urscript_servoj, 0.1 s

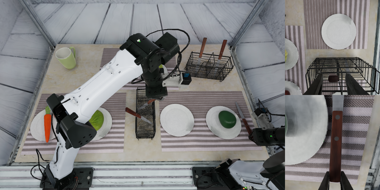R joints -57 83 45 -48 -10 -58, 149 -484 39, 18 4 -98, 2 -100 -4, 17. L joints -49 126 138 -88 12 40, 276 -68 209, -1 -31 -95, -100 0 1, 39. Camera 1 4 712, 47 -1 -88, -1 -100 0
servoj([-0.9947, 1.4510, 0.7774, -0.8366, -0.1739, -1.0147]) # right
rq_move(208) # right
servoj([-0.8544, 2.2045, 2.4077, -1.5334, 0.2102, 0.6911]) # left
rq_move(146) # left

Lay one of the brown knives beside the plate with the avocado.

servoj([-0.9594, 1.5070, 0.7737, -0.7870, -0.0972, -0.9587]) # right
rq_move(221) # right
rq_move(145) # left
